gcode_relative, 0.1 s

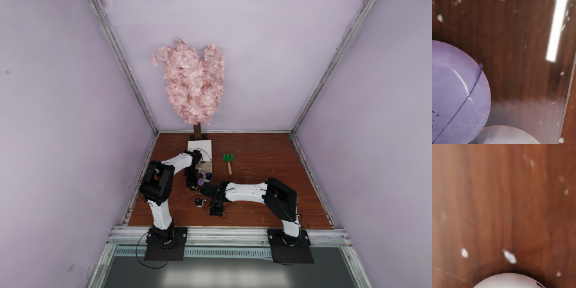R 138 69 17, 0 18 -98, 100 1 0, 70. L 260 200 32, -19 -1 -98, -98 -7 19, 48. Camera -116 50 876, 64 2 -77, 1 -100 -1

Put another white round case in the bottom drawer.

T1 G91 G1 X0.0 Y0.0 Z0.0 A0.0 B0.0 C0.0 S70.6
T2 G91 G1 X0.1 Y-0.3 Z0.1 A0.0 B0.0 C0.0 S38.3
